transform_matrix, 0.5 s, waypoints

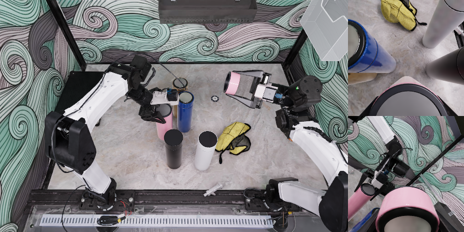R 250 -121 383, 20 97 12, 66 -23 72, 65. L 264 95 207, -6 -58 -81, -99 14 -3, 65. Camera -176 46 858, 55 1 -83, 1 -100 -1
right matrix: -0.724 0.660 0.201 0.250 0.062 -0.227 0.972 -0.121 0.687 0.716 0.123 0.383; gripper: 0.065
left matrix: -0.126 -0.990 -0.058 0.264 -0.800 0.136 -0.584 0.095 0.586 -0.027 -0.810 0.207; gripper: 0.065

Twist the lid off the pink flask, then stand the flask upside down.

right matrix: -0.723 0.661 0.201 0.250 0.062 -0.227 0.972 -0.121 0.688 0.715 0.123 0.383; gripper: 0.047
left matrix: -0.101 -0.991 -0.093 0.254 -0.799 0.137 -0.586 0.097 0.593 0.015 -0.805 0.205; gripper: 0.047
